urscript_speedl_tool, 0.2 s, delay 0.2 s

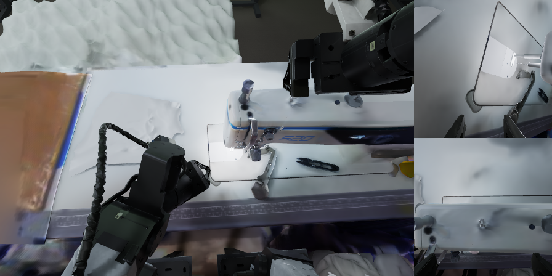R 173 232 213, -1 88 48, 100 -2 5, 93. L -8 473 139, 43 74 51, 72 -62 30, 40. Camera 538, 2 89 45, 100 -2 0

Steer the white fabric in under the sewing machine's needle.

speedl(in_tool([0.000, 0.000, 0.000, 0.00, 0.00, 0.00]), a=5) # right
rq_move(0) # right
speedl(in_tool([0.094, -0.052, -0.024, -0.05, -0.22, 0.67]), a=5) # left
rq_move(146) # left
